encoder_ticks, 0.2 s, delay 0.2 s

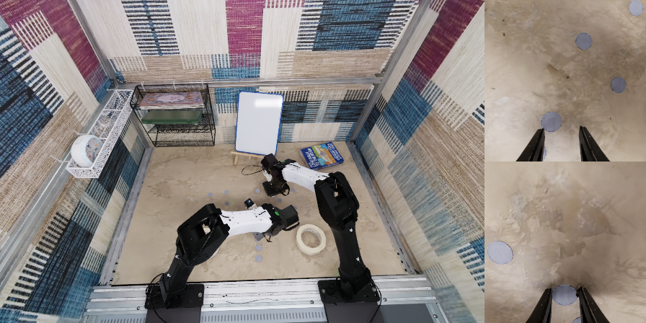R joints 29 127 96 -47 2 9, 410 -83 14, 17 7 -98, 34 -94 -1, 24. L joints -64 118 81 -50 -28 -97, 242 -7 40, 42 16 -89, 54 -84 10, 36. Camera -120 55 908, 63 0 -78, -3 -100 -2
2380,3498,3135,1515,2068,2154,24,1323,3388,2974,1478,1734,945,36

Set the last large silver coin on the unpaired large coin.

2384,3449,3127,1515,2069,2154,13,1474,3229,2818,1652,1754,1259,37
